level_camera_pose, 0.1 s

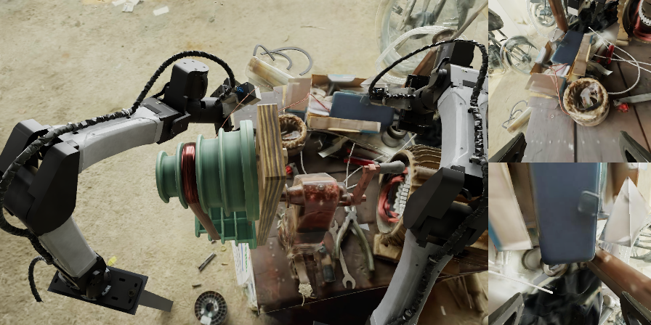R 411 661 500, 5 89 45, 20 -45 87, 93. L 19 618 457, 85 45 28, 17 27 -95, 93. Camera 790, 0 89 46, 100 0 0
R603665375505589545520455587093 L505655364585545528517527405093

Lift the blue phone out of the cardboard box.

R602668377504589545518455588093 L508656364587542526514530406093
